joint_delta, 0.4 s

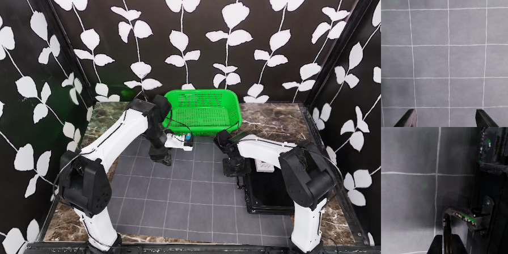R joints 33 112 73 -53 11 33, 305 -146 27, 9 -17 -98, -1 -98 17, 9. L joints -26 101 93 -76 16 71, 304 121 170, -4 -30 -95, -100 9 1, 64. Camera -124 40 860, 63 1 -77, 1 -100 0

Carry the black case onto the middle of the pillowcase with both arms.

R495516491511498529515 L500500500500500500466
